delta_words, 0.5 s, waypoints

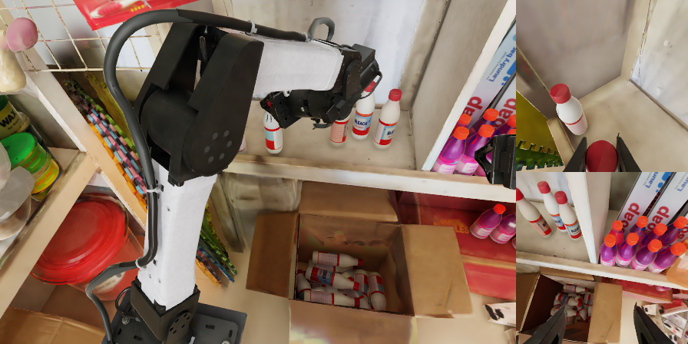R 323 359 304, 3 66 75, 100 1 -5, 60. L -14 399 527, -61 43 67, 75 1 67, 25. Camera 1043, -7 76 64, 100 10 0

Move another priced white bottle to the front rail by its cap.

R up 1 tipaway 0 close 1 L left 1 down 15 near 1 tipaway 0 close 10
